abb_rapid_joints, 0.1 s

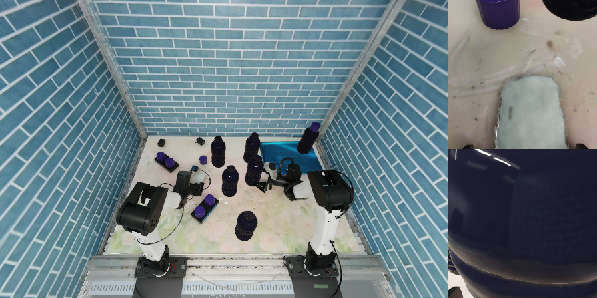R joints 6 118 42 58 -63 -16, 389 -114 79, 34 93 -14, 94 -34 -1, 93. L joints -13 100 33 27 5 5, 384 199 14, 71 -26 -66, -34 -94 0, 72. Camera -115 70 882, 65 -2 -76, -1 -100 2
T_ROB_R: MoveAbsJ [5.7,117.9,42.4,58.4,-63.1,-15.8], vmax, fine, tool0;
T_ROB_R: g_MoveTo 93.5;
T_ROB_L: MoveAbsJ [-12.9,100.3,32.6,26.9,4.7,4.5], vmax, fine, tool0;
T_ROB_L: g_MoveTo 72.0;

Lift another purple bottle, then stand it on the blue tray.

T_ROB_R: MoveAbsJ [5.8,119.0,43.5,59.8,-61.6,-14.5], vmax, fine, tool0;
T_ROB_R: g_MoveTo 93.9;
T_ROB_L: MoveAbsJ [-13.4,100.5,33.8,27.8,4.9,4.3], vmax, fine, tool0;
T_ROB_L: g_MoveTo 72.2;
